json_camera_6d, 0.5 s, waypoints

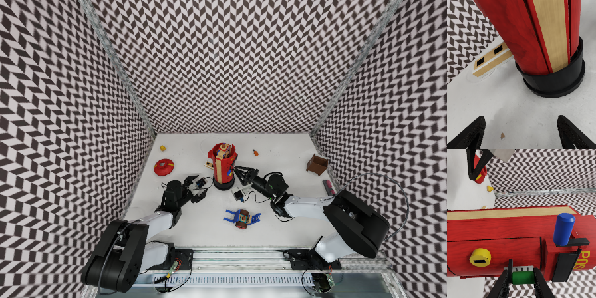R 62 95 700, -79 -48 38, 0 -62 -78, 27. L -113 174 781, 54 -33 77, 62 77 -11, 77. Camera 797, -1 -63 -78
{"right": {"position": [0.062, 0.095, 0.700], "rotation": [-0.617, 0.618, -0.487, -0.003, -0.620, -0.784], "gripper": 0.027}, "left": {"position": [-0.113, 0.174, 0.781], "rotation": [0.563, -0.541, -0.626, 0.624, 0.774, -0.107], "gripper": 0.077}}

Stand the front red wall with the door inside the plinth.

{"right": {"position": [0.060, 0.101, 0.711], "rotation": [-0.616, 0.615, -0.492, -0.020, -0.636, -0.771], "gripper": 0.000}, "left": {"position": [-0.113, 0.174, 0.781], "rotation": [0.563, -0.541, -0.625, 0.625, 0.773, -0.106], "gripper": 0.078}}
